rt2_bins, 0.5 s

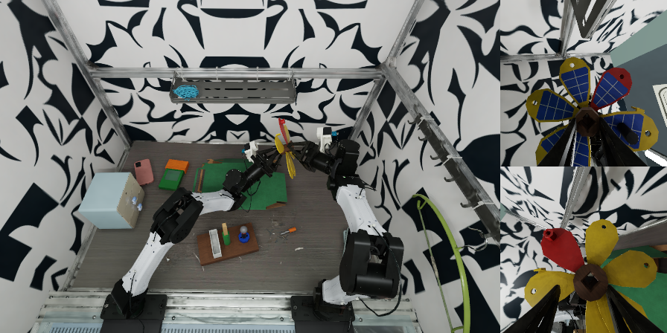R 431 -213 320, 63 76 -15, 29 -40 -87, 62. L 447 -166 292, 47 -73 49, -26 42 87, 34. Camera -114 -63 914, 62 0 -78, 1 -100 1

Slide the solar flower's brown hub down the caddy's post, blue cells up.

0 98 128 116 129 132 140 80 114 132 134 183 125 127 255
